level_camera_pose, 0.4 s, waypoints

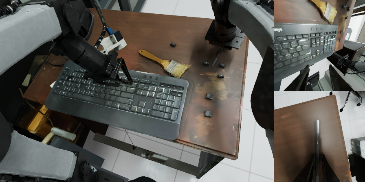R 200 533 438, 21 94 28, 84 -2 -54, 20. L -116 436 270, 50 85 -13, 81 -52 -26, 50. Camera 547, -15 87 48, 98 17 0
R550633360521594528584498446020 L471609318550585487581448474050

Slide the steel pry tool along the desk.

R550635360520593530584499446019 L471609318550585487581448474049
